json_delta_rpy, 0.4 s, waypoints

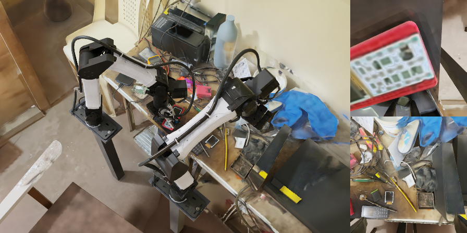R 275 -278 308, 47 0 -88, -1 -100 -1, 92. L 201 41 15, 0 0 -100, -98 19 0, 12. Camera -286 -451 1211, 38 32 -87, 66 -75 1

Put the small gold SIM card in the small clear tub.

{"right": {"position": {"x": 0.1, "y": 0.1, "z": 0.2}}, "left": {"position": {"x": 20.6, "y": 2.6, "z": 49.7}, "rotation": {"roll": -3.6, "pitch": -4.2, "yaw": -0.2}, "grip": 0.08}}
